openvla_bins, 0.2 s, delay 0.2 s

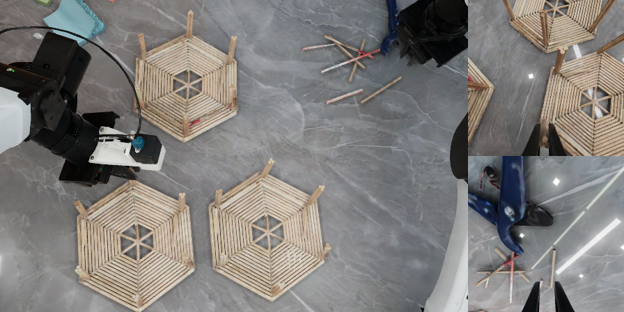R 287 -162 940, -14 32 94, 58 80 -18, 17. L -150 22 834, 53 41 74, -24 91 -34, 10. Camera 875, 5 -35 -94

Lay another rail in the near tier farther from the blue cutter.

123 131 132 131 133 125 47 128 128 128 128 128 128 18
